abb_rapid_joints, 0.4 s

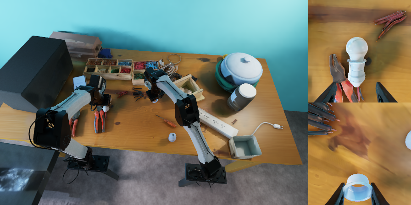R joints 36 148 137 -74 -1 -1, 416 -7 35, 5 6 -100, 59 -81 -2, 40. L joints -5 88 56 -38 -3 -7, 335 290 87, 34 2 -94, 4 -100 -1, 60. Camera -133 -33 935, 50 3 -86, 8 -100 2
T_ROB_R: MoveAbsJ [35.8,148.3,136.5,-74.1,-1.1,-0.8], vmax, fine, tool0;
T_ROB_R: g_MoveTo 40.0;
T_ROB_L: MoveAbsJ [-5.0,88.4,56.5,-38.2,-2.8,-6.9], vmax, fine, tool0;
T_ROB_L: g_MoveTo 59.5;

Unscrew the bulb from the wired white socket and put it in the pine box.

T_ROB_R: MoveAbsJ [36.2,148.9,134.8,-75.2,-0.2,-0.9], vmax, fine, tool0;
T_ROB_R: g_MoveTo 33.7;
T_ROB_L: MoveAbsJ [-5.0,87.4,55.9,-39.2,-2.1,-6.6], vmax, fine, tool0;
T_ROB_L: g_MoveTo 60.1;
